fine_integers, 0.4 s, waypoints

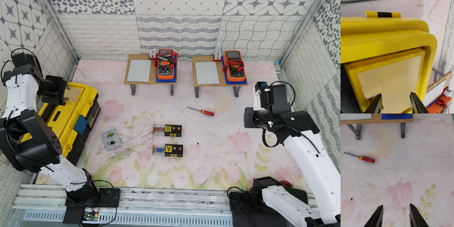R 258 -273 214, 58 0 -81, 0 -100 0, 36. L 363 446 190, 47 -10 -87, 86 -14 48, 38. Camera -143 -3 863, 53 3 -85, 3 -100 -2
25818,-27331,21358,29880,61,9597,3574,36306,44559,19011,20652,17555,4312,3825

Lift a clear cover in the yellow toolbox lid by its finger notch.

25774,-27339,21289,30014,156,9547,3584,36580,44609,20547,20632,17516,4413,3792
